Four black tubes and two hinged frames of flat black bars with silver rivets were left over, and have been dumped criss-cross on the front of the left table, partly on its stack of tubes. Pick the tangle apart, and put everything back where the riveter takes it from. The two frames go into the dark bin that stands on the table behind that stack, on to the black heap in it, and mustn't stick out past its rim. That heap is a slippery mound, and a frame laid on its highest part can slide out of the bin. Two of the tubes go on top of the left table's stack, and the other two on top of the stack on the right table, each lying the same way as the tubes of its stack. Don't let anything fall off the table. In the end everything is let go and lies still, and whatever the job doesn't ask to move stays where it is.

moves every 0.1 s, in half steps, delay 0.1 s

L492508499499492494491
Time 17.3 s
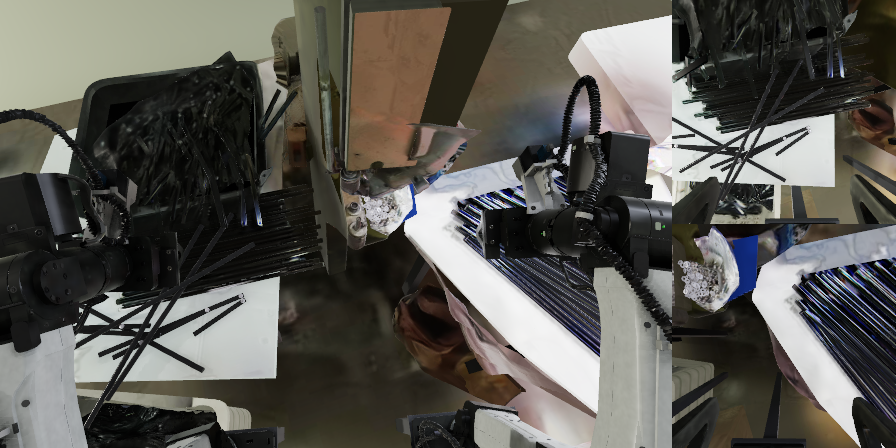C563 R570630312497590544600500505094 L433625303496587550600501506094

L484516496495482489491
L475528493492470481483
L470538495490460475487
L470544495489456471482
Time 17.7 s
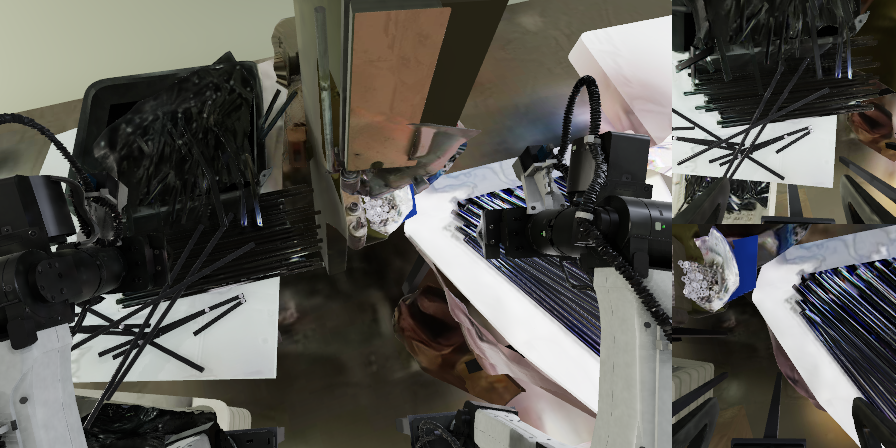C563 R570630312497590544600500505094 L430627302494588548599499515077

L472544497489454469488
L474542497491452469485
L476540500493452467490
L476540500493452467487
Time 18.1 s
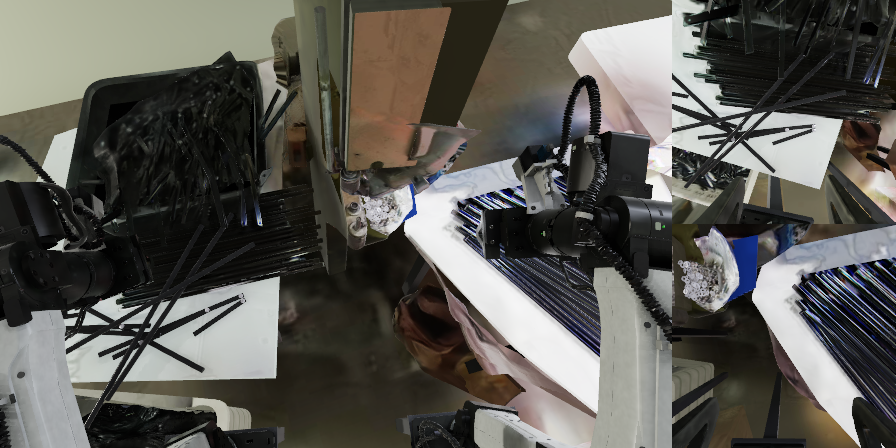C563 R570630312497590544600500505094 L424634300493592540592490538055

L476540500493450469492
L476542500493450469492
L476542500493450471495
L474542499493448471500
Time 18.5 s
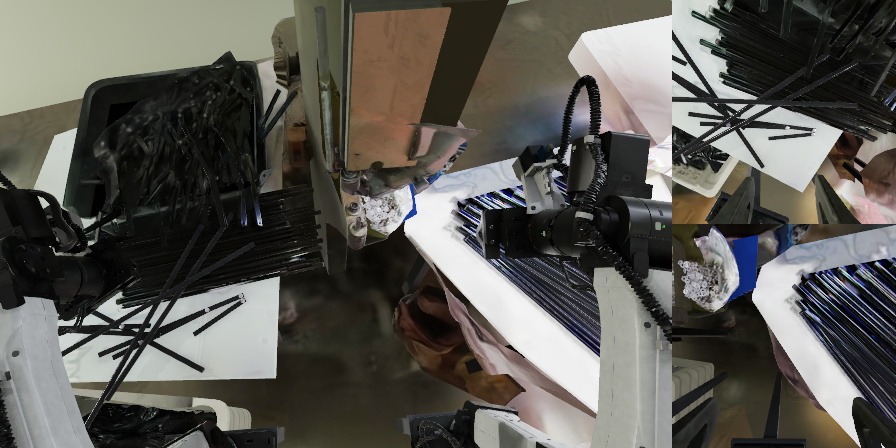C563 R570630312497590544600500505094 L418640299494594534578483560043

L474542499493448471500
L476542498493446473500
L476544498493446473500
L476544496490446475500
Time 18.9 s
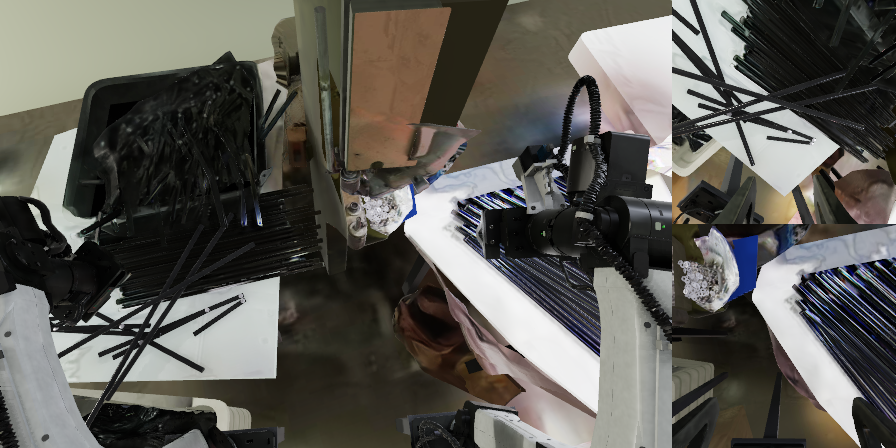C563 R570630312497590544600500505094 L413646298496596528558480579041

L472544495490446477500
L472544495490446477500
L471546493488444479500
L471546491488444481500
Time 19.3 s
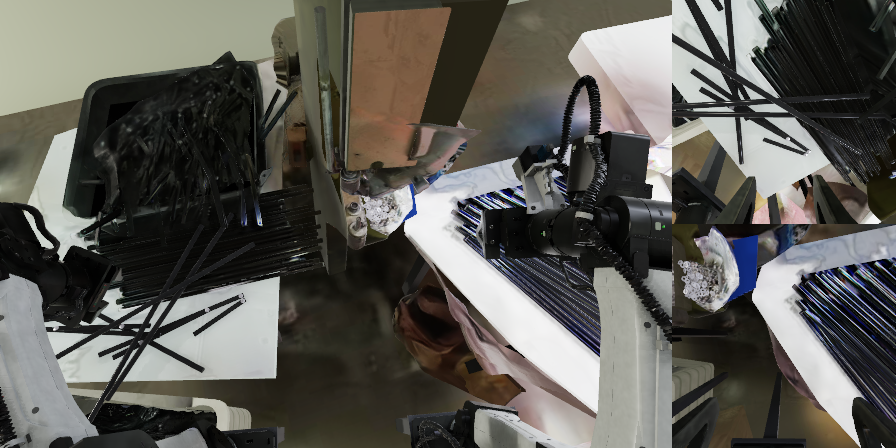C563 R570630312497590544600500505094 L407652297498597522534480592041

L471548489488442481500
L469548487486442482500
L467548485484442484500
L467550485483442486500
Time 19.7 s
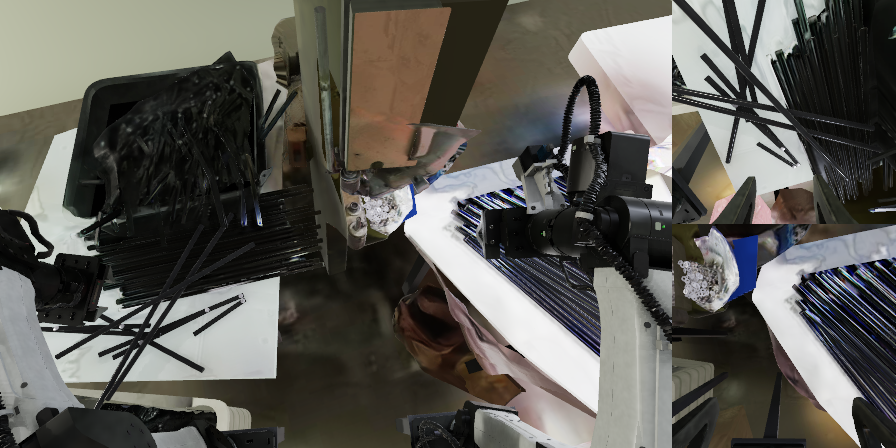C563 R570630312497590544600500505094 L403657297500598518511482598041

L466550482483442488500
L466550480483440488500
L466552480481440490500
L468558481481442490500
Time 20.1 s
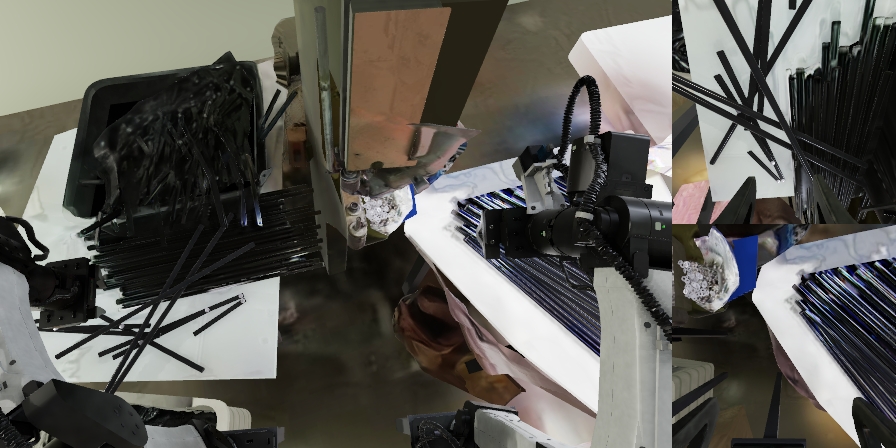C563 R570630312497590544600500505094 L397664296501599512480488597041

L472562481481444490500
L482548480485458492500
L488546481486468495500
L492542483488476495500
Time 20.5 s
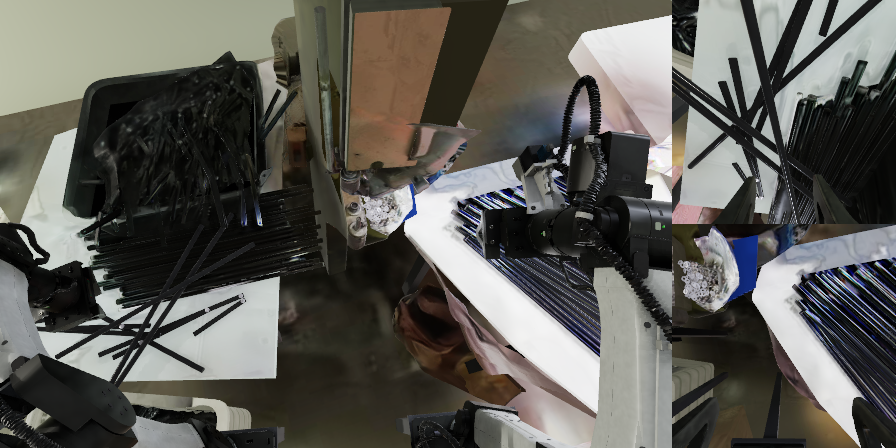C563 R570630312497590544600500505094 L392671296502600508458494591041

L494544483488478495500
L496544483488480495500
L498538482490484495500
L500532484490488495500
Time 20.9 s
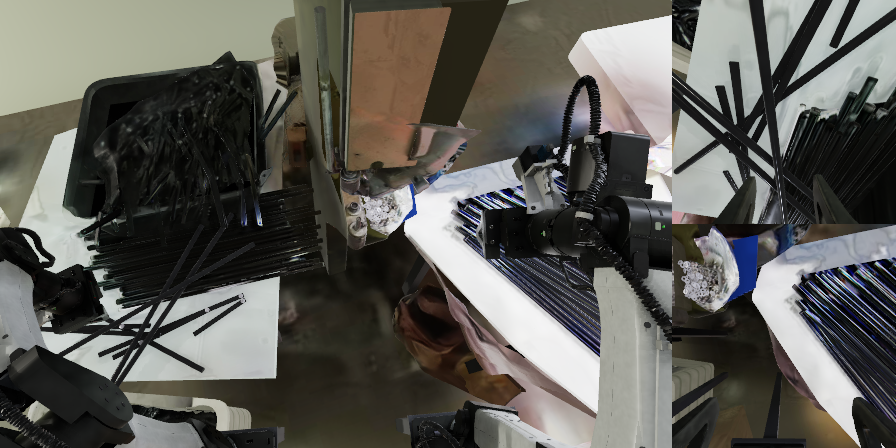C563 R570630312497590544600500505094 L391676296501600506451495587041

L500530484490490495500
L502532482490492495500
L504534480490492495500
L506530481490494495500
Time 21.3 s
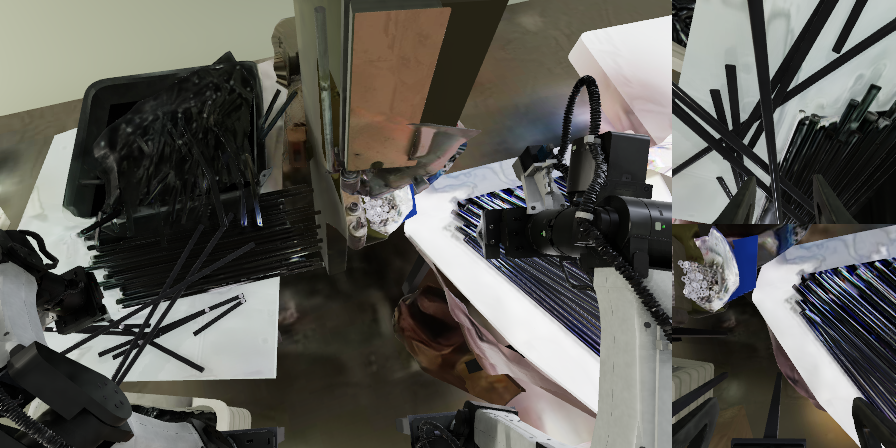C563 R570630312497590544600500505094 L390679296501600506449495586041

L504524482490494495500
L504518482490494495500
L506516482491494493500
L506516481491496493500
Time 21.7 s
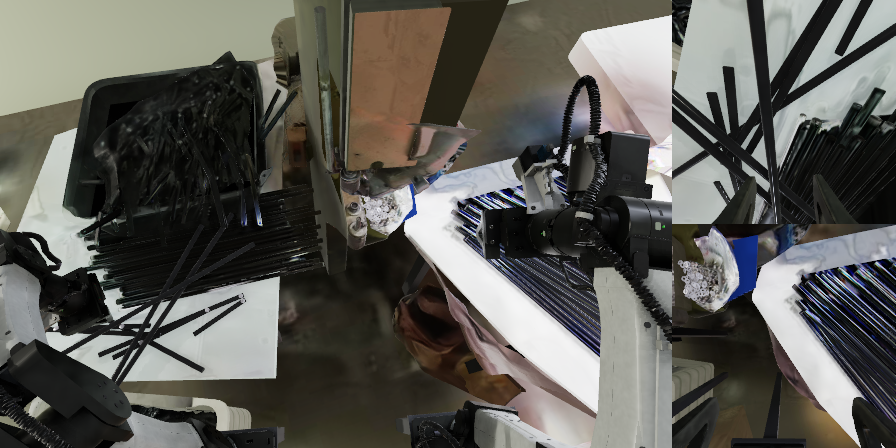C563 R570630312497590544600500505094 L390680296500600506448495585041

L508516481491496493500
L508514481491496493500
L508514481491496493500
L508514481491496493500
L508514481491496493500
L508514481491496493500
L508514481491496493500
L508510483492496495500
L509504487494498495500
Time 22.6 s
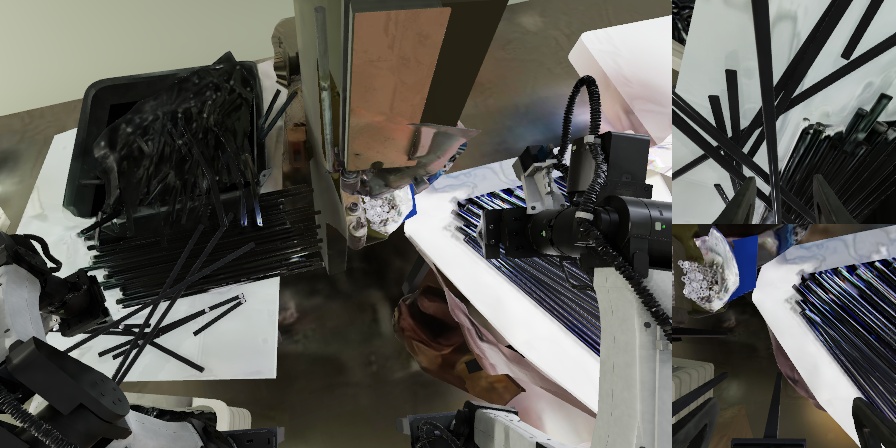C563 R570630312497590544600500505094 L389682295501600505447497585041

L509502489494498495500
L507500491
L507500491
L507500491
L507498491
L507498491
L507498493
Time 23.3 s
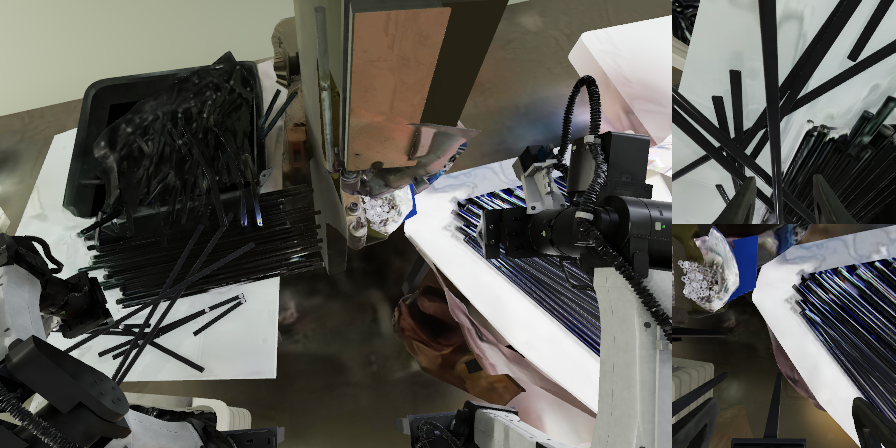C563 R570630312497590544600500505094 L390683295502600504446498584041

L505498494
L505498494
L505498494
L505498494
L505498494
L505498494
L505498494
L505498494
L505498494
L502498496
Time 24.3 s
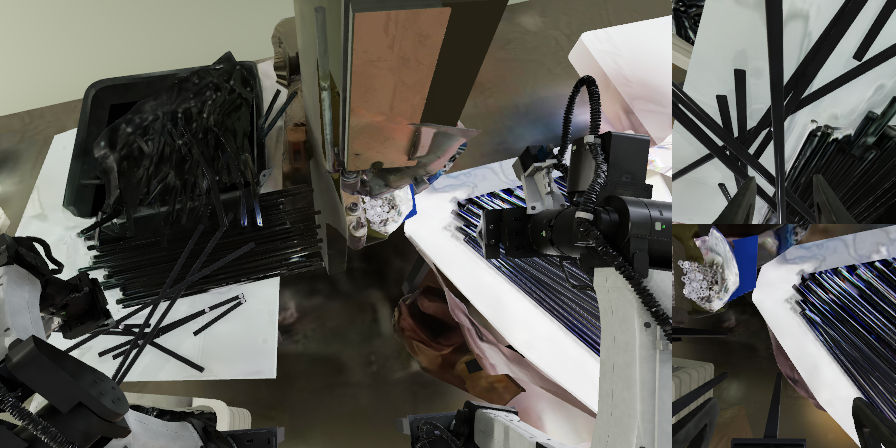C563 R570630312497590544600500505094 L390683294503600503446499584041

hold
hold
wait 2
L510516505502500498493
L519536510503500494493
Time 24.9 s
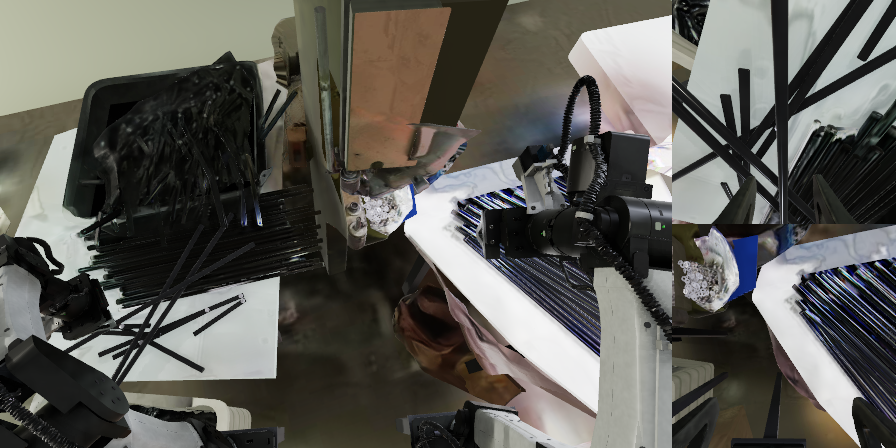C563 R570630312497590544600500505094 L391683294504600502446500584040

L523554510503500494495
L518562518504500496500
L510554523508502501500
L505542529510502503500
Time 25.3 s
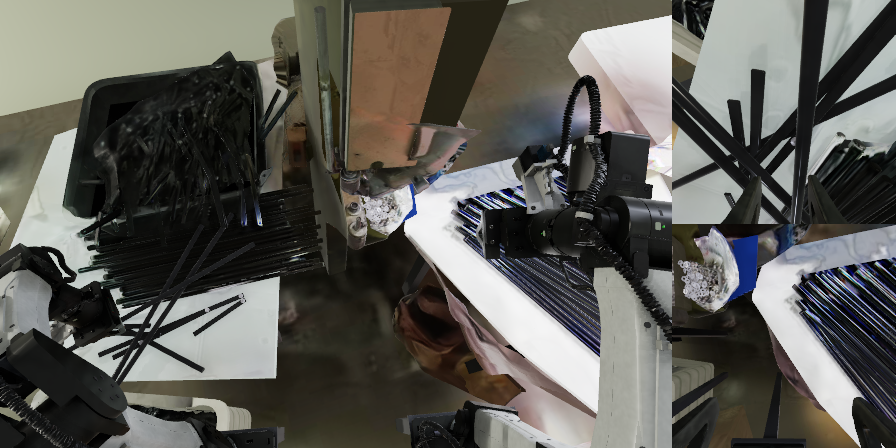C563 R570630312497590544600500505094 L393690291507600498445506583034

R477508494498490498500 L501534528512502503500
R453516485496480496500 L501534526510502503500
R430524477495470491500 L502526524510504501500
R420524472497466490500 L504518522508504501500
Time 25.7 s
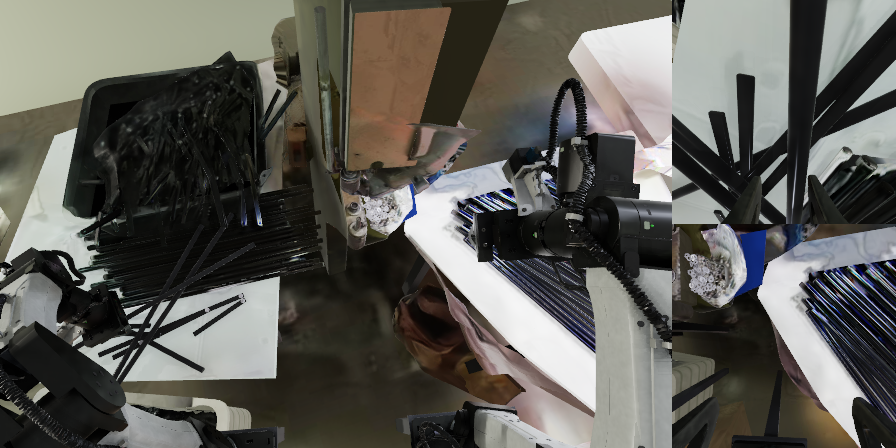C563 R566632312494591541599501512094 L393695292507600499444504583034

R432516473501470490500 L504508522508504501500
R438516476501472488493 L506506521508504501466
R438518478503472488493 L506506519508504501466
R440518482503474488500 L508506519508504501488
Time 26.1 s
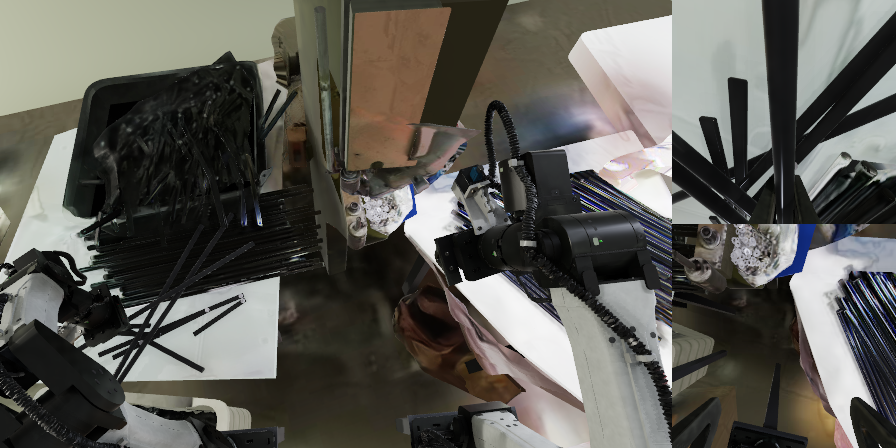C563 R552636307489592537595498532090 L393696292506600500444504583011

R438520480503474490500 L508506519508504499490
R436518481505474492500 L508506517508504499490
R440518482505476492500 L508506517508504499490
R438518482505476492500 L508506517508504499490
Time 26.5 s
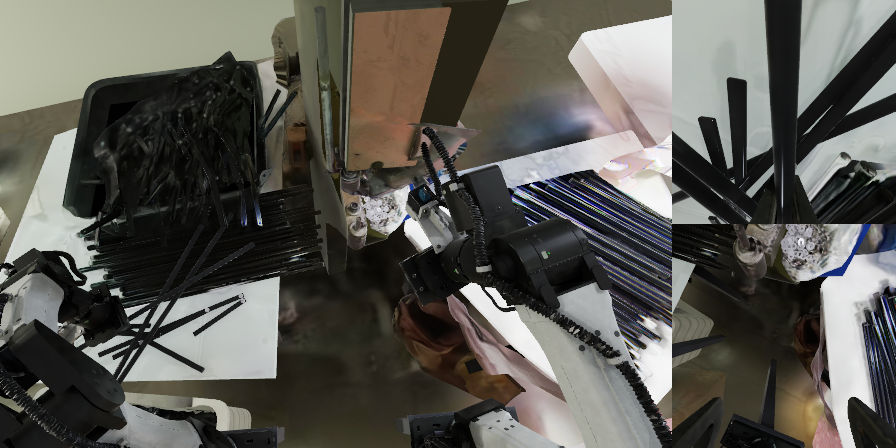C563 R539640303486594533586495550088 L393696292506600500444504583010

R435518483505476494500 L508506517508504499490
R439518486505476494500 L508506517506504499490
R437522486505476494500 L506484517506504501490
R431528487503474492500 L507462515506504501490
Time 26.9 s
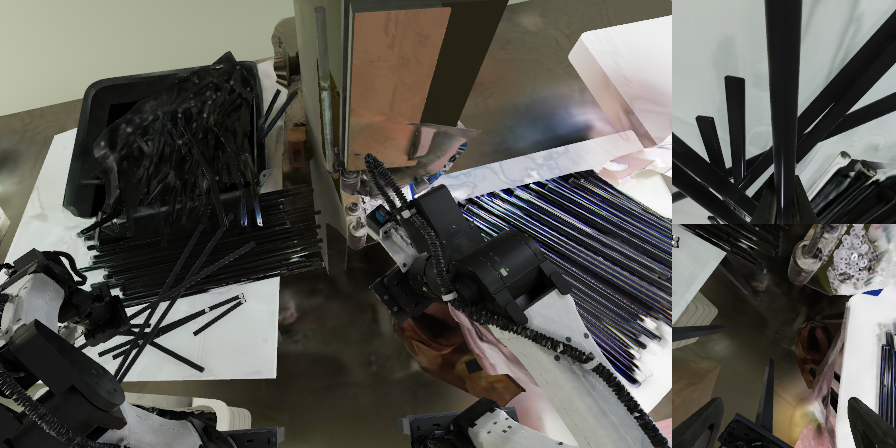C563 R528643299483594531576493565088 L393696293506600500444503583010

R433532489503476492500 L507448515506504501490
R429532491503474494500 L517426510506510501490
R429532489505474494500 L528406505506514503490
R431528491505474494500 L534400499508518503490
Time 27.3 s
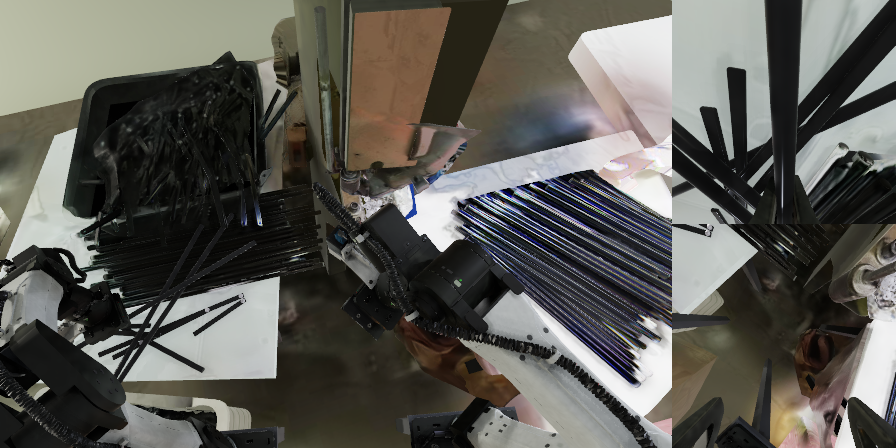C563 R516647295480594527563492577088 L394693293507600500445504584010

R427532489505470494500 L551414491506526503490
R425532488507468495500 L564436484506534503490
R429530489507468495500 L568456481504538502490
R427530487506466497500 L577472472500540500490
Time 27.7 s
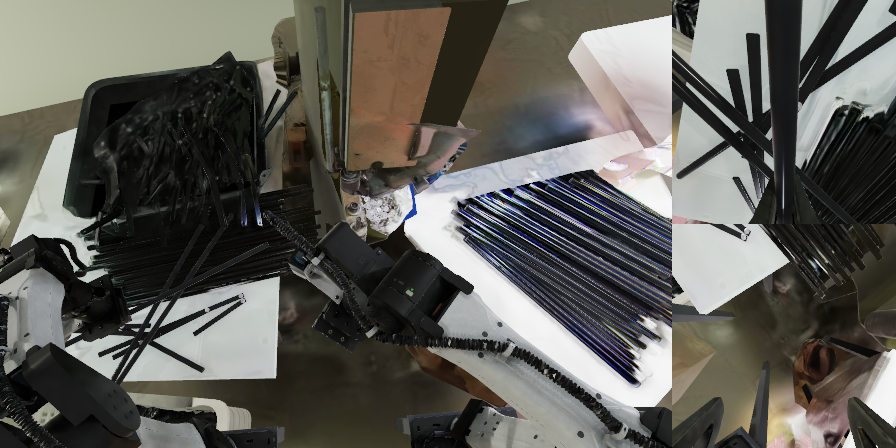C563 R504651292476594524550491586088 L400684293505600502454501589010

R425532488508466497500 L575476470500540502490
R425530488508466497500 L569478471500540502490
R419530486508464499500 L565476472502538504490
R415528485508464501500 L559478474502538504490
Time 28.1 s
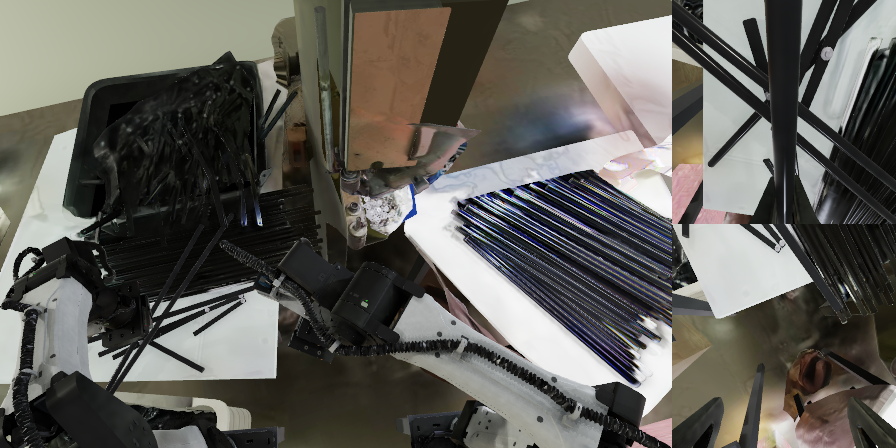C563 R493656288475595520534489593088 L412683290505600500471501596010

R417522487510464503500 L557482474500536504490
R413522487510464505500 L549482475500532504490
R409520489511464507500 L543482476500528504490
R405520488511464507500 L539482476500526504490
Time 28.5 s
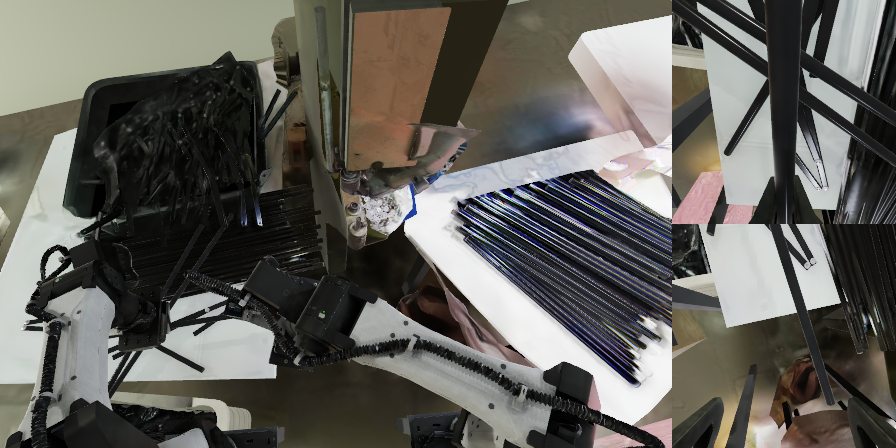C563 R482663285474595518517487598088 L421683287505600500486501599010

R418536494509470507500 L532484477500522504490
R434544499507478507500 L526484479500520504490
R449546503505484509500 L520486482500516504490
R464550500502490504500 L512486485500512504490
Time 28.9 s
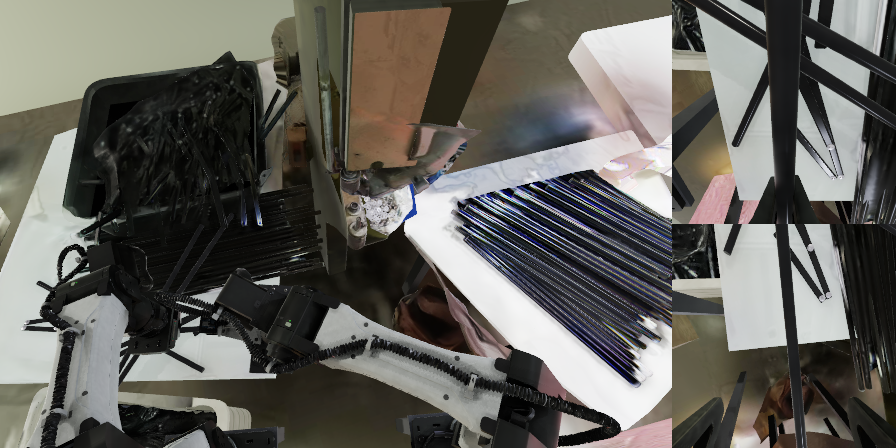C563 R472668285470594518505483598088 L426682286505600500495501600010

R474552497500492502500 L507486487500510502490
R478548496500494502500 L503486486500508502490
R484542494500494502500 L503486488500508502490
R487534493500494502500 L503486488500506502490
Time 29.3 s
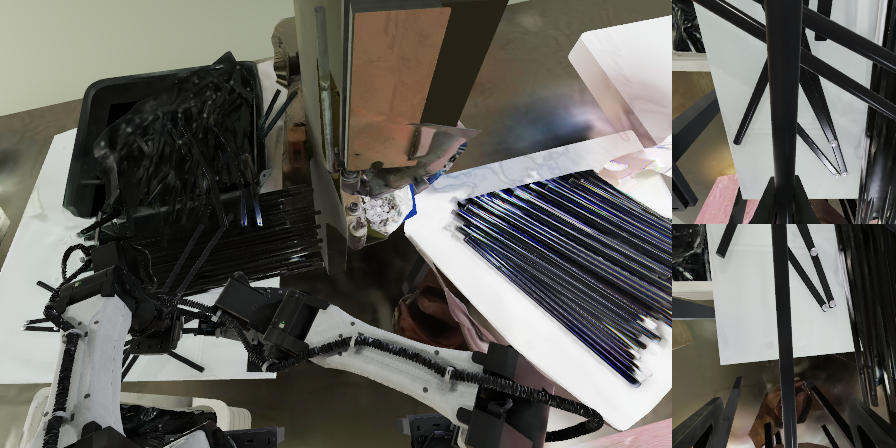C563 R470675286468593518504482598088 L427682285505600499497501600010

R487530493498494502500 L503486488500506504490
R487530493498494500500 L501484488500506504490
R489534493498494500500 L503486488500506502490
R491536491498494498500 L503486488502506502490
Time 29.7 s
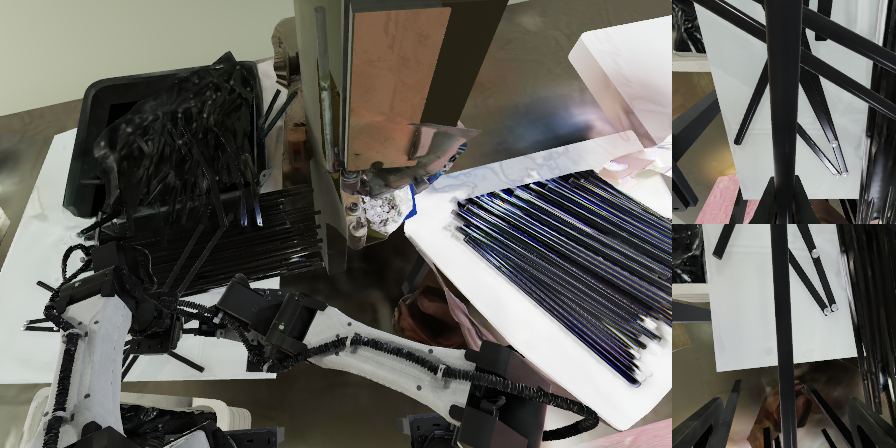C563 R468677286467593519504482598088 L427682285505600499497501600010

R493532491498494498500 L503486488502506502490
R493524491 L503486488502506502490
R495520491 L503484490502506502490
R497518490 L501484490502506502490
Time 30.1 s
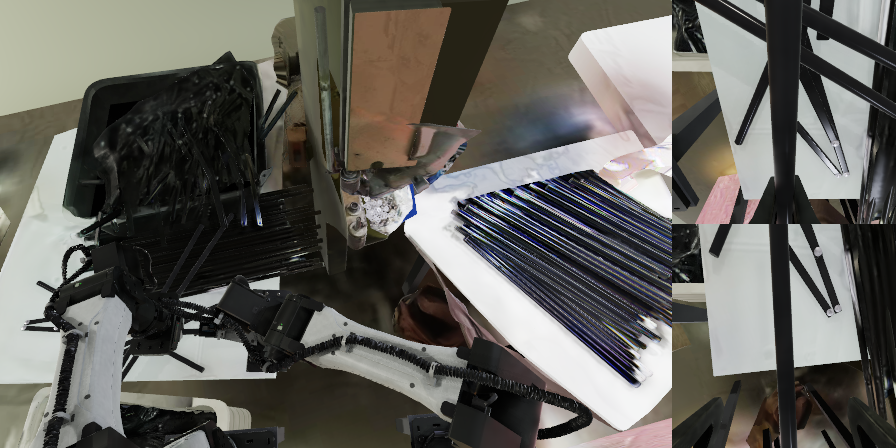C563 R468679286467593519504482598088 L427682285505600499497501600010

R497518490 L501486492
R497518490 L501490492
R497518490 L501490492
R497518490 L501490494
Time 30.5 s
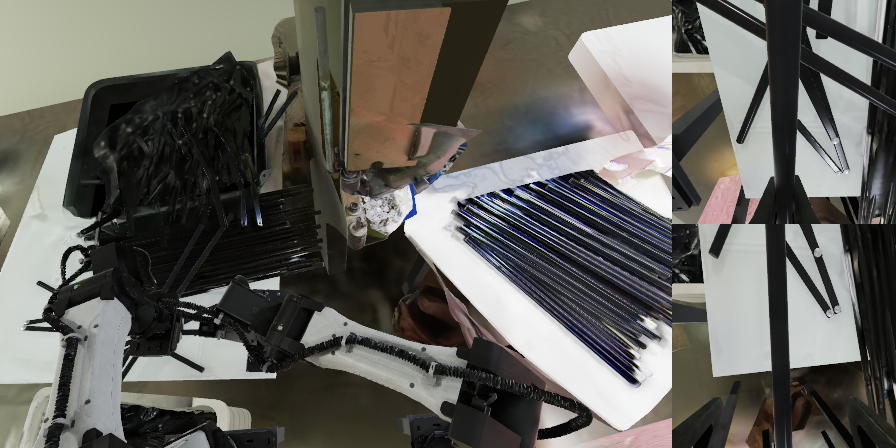C563 R468679287467593519504481598088 L427681285504600500498500600010

R497518490 L501490494
R499516490 L501490494
R499510492 L501490494
R498504496 L501490494
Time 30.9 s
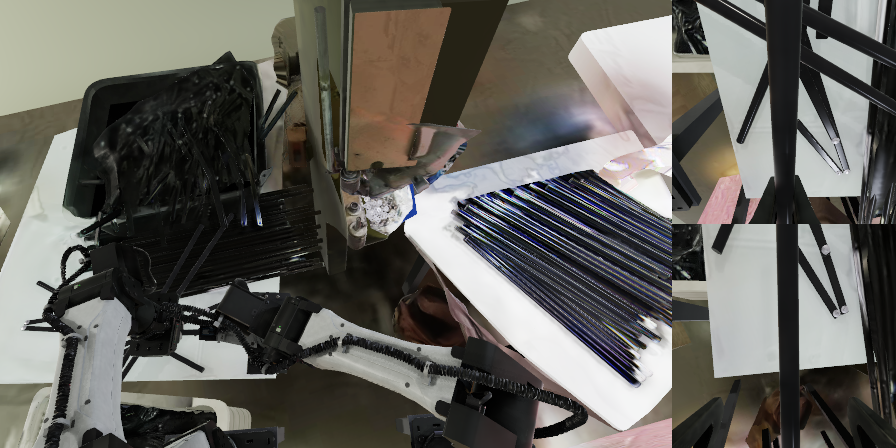C563 R468681286468593518502482598088 L427681285504600499498501600010

L501492494
L498494498
L498496500
hold
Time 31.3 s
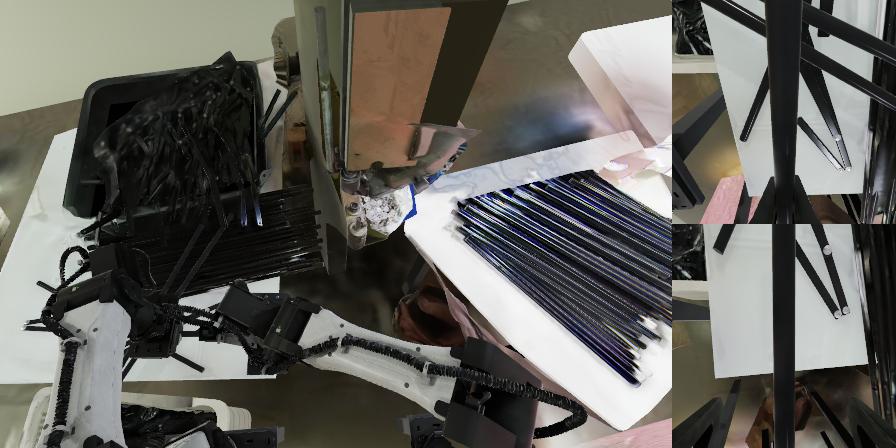C563 R468681285467593517501482598088 L427681284504600500499500600010

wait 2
R506488497
R511474495
R511474495
R511474495
R511474495500500500460
R509474495500500500460
R508474497500500500460
